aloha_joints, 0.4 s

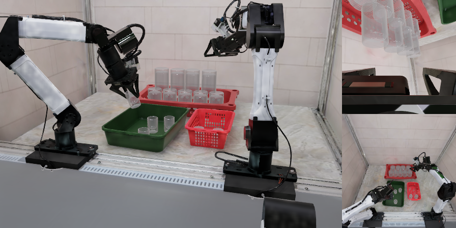R joints 11 105 98 -35 -40 -23, 466 -108 279, 45 73 -52, -81 57 11, 82. L joints -52 56 49 -56 -8 -42, 163 134 176, 40 -28 -87, 20 96 -22, 40. Camera -870 -264 489, 92 23 -33, 24 -97 0
[-0.913, 0.969, 0.862, -0.976, -0.148, -0.740, 0.43, 0.187, 1.840, 1.714, -0.602, -0.692, -0.398, 0.88]

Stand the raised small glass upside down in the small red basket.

[-0.827, 0.872, 0.782, -0.734, -0.002, -0.588, 0.31, 0.206, 1.708, 1.564, -0.705, -0.768, -0.205, 0.88]
